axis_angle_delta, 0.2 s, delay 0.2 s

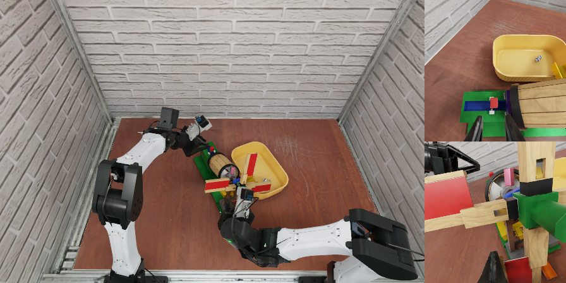R 229 16 141, 89 27 -36, 12 -91 -39, 0. L 458 97 169, 34 -73 -59, -91 -42 0, 23. Camera -131 70 901, 63 0 -77, 0 -100 0

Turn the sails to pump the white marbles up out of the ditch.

right position: -0.1 0.0 -0.3; rotation: -0.93 0.25 0.27 0.9
left position: 0.0 0.0 0.0; rotation: -0.26 0.89 -0.38 0.1; gripper: 2.3
